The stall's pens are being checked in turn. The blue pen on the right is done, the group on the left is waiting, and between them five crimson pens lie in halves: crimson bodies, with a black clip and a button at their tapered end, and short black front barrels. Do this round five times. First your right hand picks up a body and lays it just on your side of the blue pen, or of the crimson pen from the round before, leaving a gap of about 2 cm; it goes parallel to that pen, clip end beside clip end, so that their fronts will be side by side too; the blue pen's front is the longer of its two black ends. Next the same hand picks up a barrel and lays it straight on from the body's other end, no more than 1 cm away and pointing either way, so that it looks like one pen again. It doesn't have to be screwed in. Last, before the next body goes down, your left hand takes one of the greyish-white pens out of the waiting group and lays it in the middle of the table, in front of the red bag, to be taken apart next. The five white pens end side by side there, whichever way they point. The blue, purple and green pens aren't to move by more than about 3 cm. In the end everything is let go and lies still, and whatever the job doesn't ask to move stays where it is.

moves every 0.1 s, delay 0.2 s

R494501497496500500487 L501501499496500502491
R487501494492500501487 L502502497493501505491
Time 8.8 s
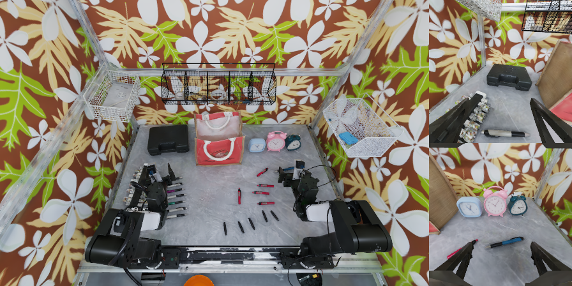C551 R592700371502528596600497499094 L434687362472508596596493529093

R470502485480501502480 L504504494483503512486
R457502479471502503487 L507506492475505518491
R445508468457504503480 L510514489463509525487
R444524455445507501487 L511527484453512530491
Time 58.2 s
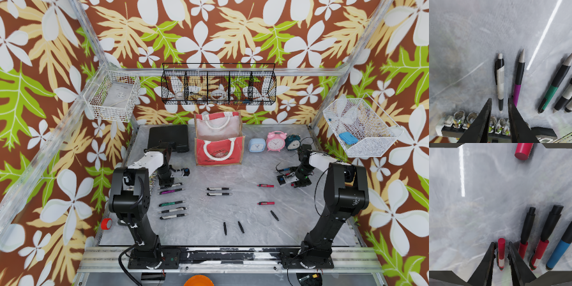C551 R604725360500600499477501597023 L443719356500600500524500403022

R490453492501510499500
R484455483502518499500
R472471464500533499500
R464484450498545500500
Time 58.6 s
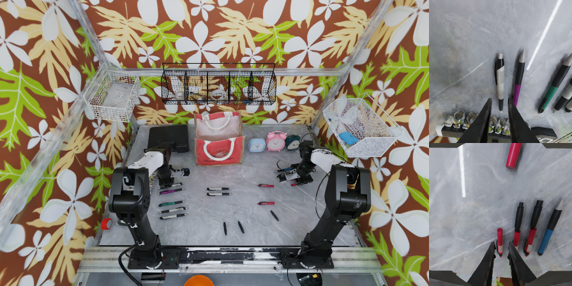C551 R602715360500600501483499598023 L443719356500600500524500403022

R459493440497555500505
R459494441498562500505
R459493444500566499505
R459494445501567499500
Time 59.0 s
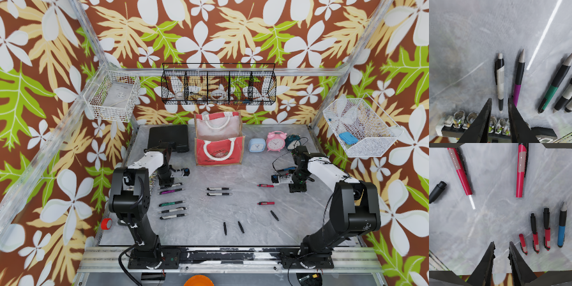C551 R589712343500600499524501597027 L443719356500600500524500403022

R463498450501560499500
R468502454500553499500
R478508467500540499500
R486512477501529499500
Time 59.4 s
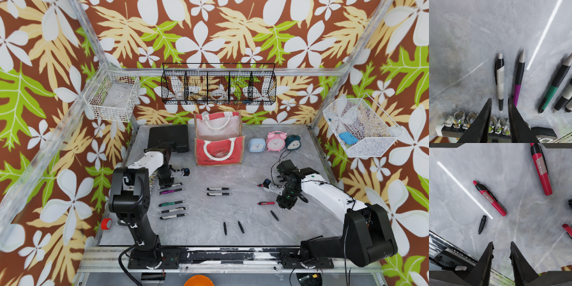C551 R576712325500600499568501573029 L443719356500600500524500403022

R493514490502519499500
R496513500504512500500
R497509507506508500500
R497508507505505500500
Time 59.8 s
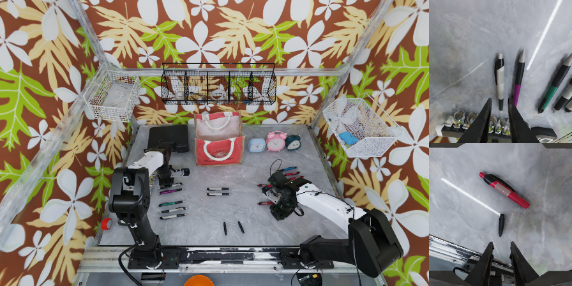C551 R573717318502600495582501557029 L443719356500600500524500403022

R498504507504503500500
R498502506504502500500
R499500505504501500500
R499500504503501500500
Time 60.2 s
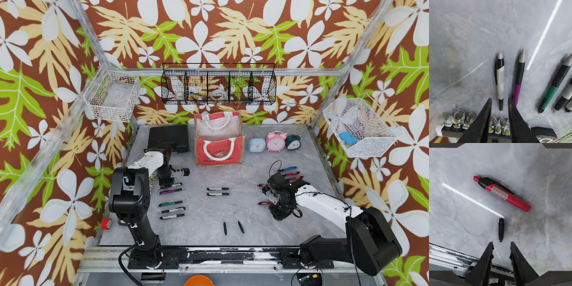C551 R572719318501600496584501554029 L443719356500600500524500403022

R500500503503501499500
R500499503503501499500
R500499502
R500499502
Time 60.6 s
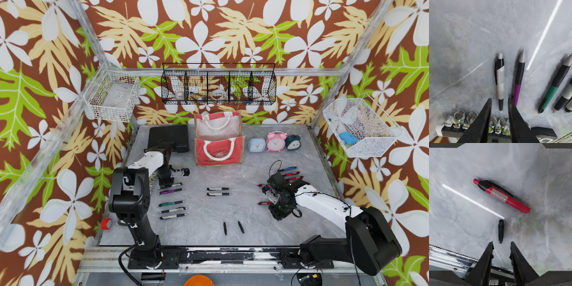C551 R572719319501600497584501554029 L443719356500600500524500403022

R500499502
R501499502
hold
hold
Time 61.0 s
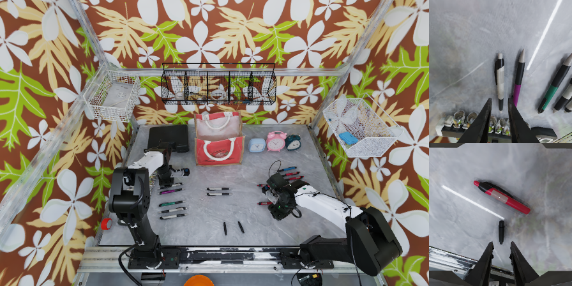C551 R572719319501600499585500553029 L443719356500600500524500403022

hold
hold
R498506502
R496512504500502500500
R497515503
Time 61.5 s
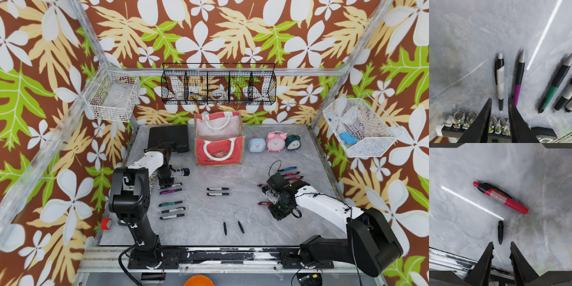C551 R572719319501600500585499553029 L443719356500600500524500403022

R498516502
R499513501
R498511502
R499510501
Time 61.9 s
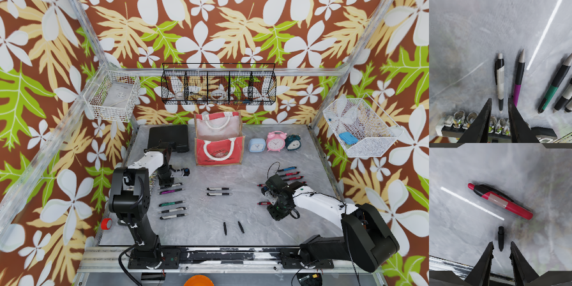C551 R571723320501600499585499552029 L443719356500600500524500403022

R499510500
R500508500499500500476
R500506500499500500476
R501499499499500500489
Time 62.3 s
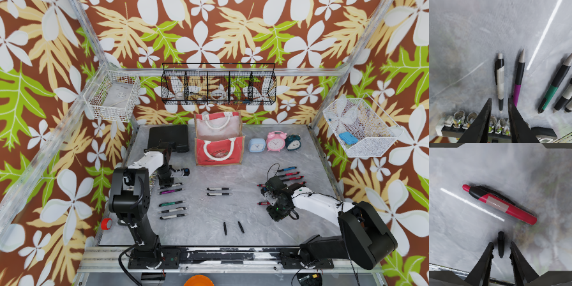C551 R571725320501600500585499552017 L443719356500600500524500403022

R501493498
R501481499498499500500
R501468501499498500500
R505466508499490500500
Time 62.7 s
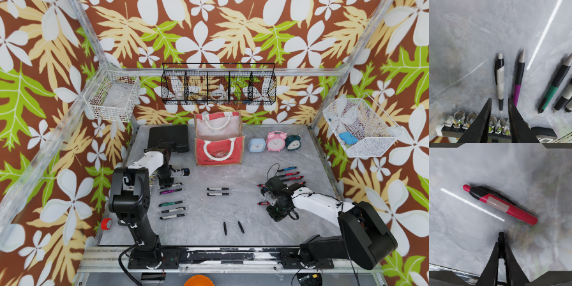C551 R571724319501600500585499552009 L443719356500600500524500403022

R510470511499482500500
R520483517497467498500
R525492522496454498500
R527497531497442498500
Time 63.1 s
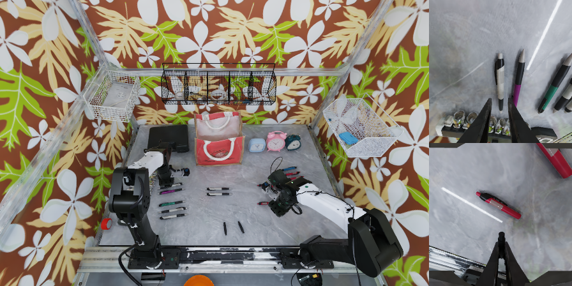C551 R573715324500600503579499561009 L443719356500600500524500403022

R528499535497435499500
R527499538498432500500
R527499540499431500500
R524502537499439501500
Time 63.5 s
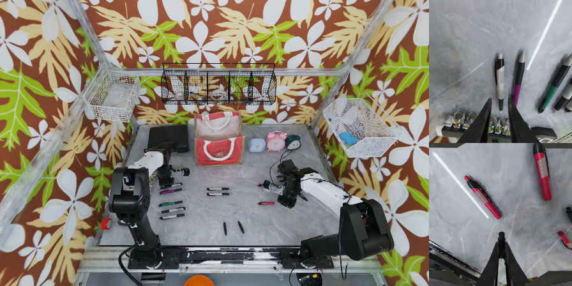C551 R583715335501600500539499592009 L443719356500600500524500403022

R522504534499447501500
R516504525499462501500
R511504518500474501500
R506502510500484501500
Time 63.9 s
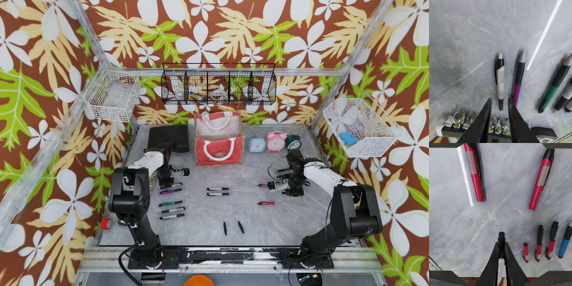C551 R591716346502600500490500600009 L443719356500600500524500403022

R503501506499491501500
R501500505499495501500
R501500504499497501500
R501501503
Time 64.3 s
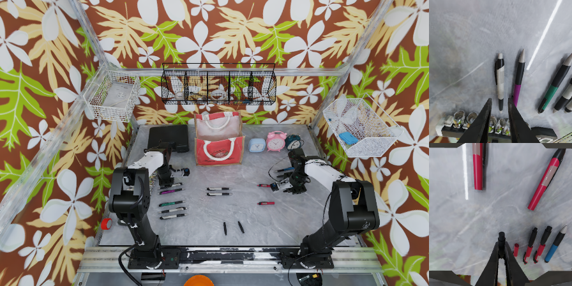C551 R592716348502600501478499598009 L443719356500600500524500403022

R501501502
hold
hold
hold
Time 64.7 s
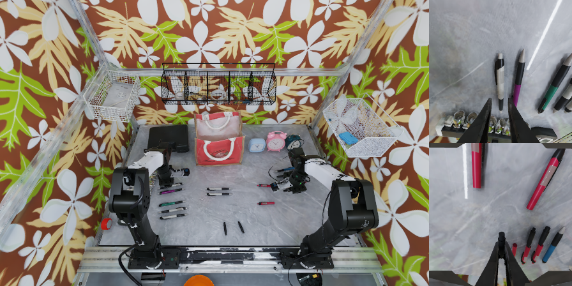C551 R592716349502600501477499597009 L443719356500600500524500403022

hold
R499500498
R499500498
R499500498
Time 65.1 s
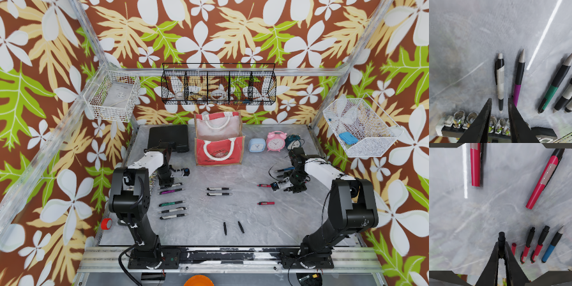C551 R592716349501600501476499597009 L443719356500600500524500403022

hold
hold
hold
hold
hold
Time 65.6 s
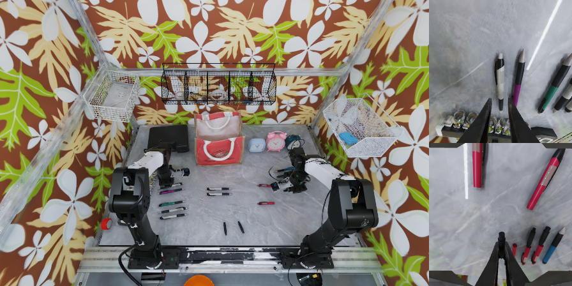C551 R592716349501600500476500597009 L443719356500600500524500403022

R500503509
R501506517
R501510524
R501512525
R501513519
R500514513
